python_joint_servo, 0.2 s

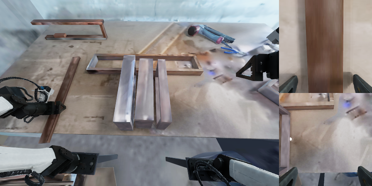R joints -13 78 99 -84 -7 -11, 278 -354 304, 47 1 -88, -1 -100 -1, 94. L joints 46 92 45 -24 15 37, 253 503 15, 40 4 -91, 10 -99 1, 86. Camera 50 3 550, 51 3 -86, 4 -100 -1
right.servo_j([-0.234, 1.353, 1.725, -1.464, -0.118, -0.195])
right.gripper.move(0.094)
left.servo_j([0.796, 1.607, 0.778, -0.413, 0.265, 0.645])
left.gripper.move(0.086)

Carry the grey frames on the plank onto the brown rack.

left.servo_j([0.798, 1.615, 0.773, -0.405, 0.271, 0.645])
left.gripper.move(0.046)
